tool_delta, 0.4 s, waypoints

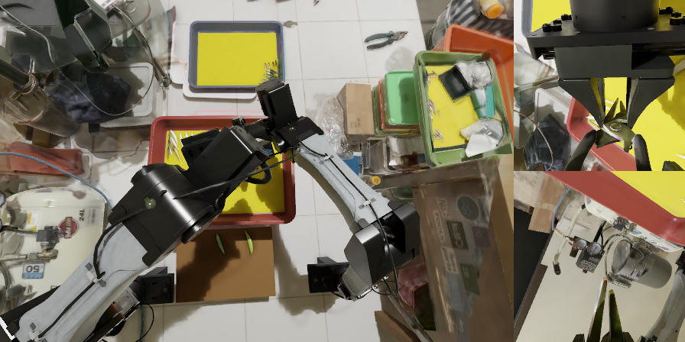R -87 520 145, -94 23 -27, 35 45 -82, 23. L -75 448 116, -8 83 55, 29 55 -78, 71. Camera 912, 3 98 17, 100 -3 0

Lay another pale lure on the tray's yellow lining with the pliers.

R494499498500500500494 L494505515498497491501
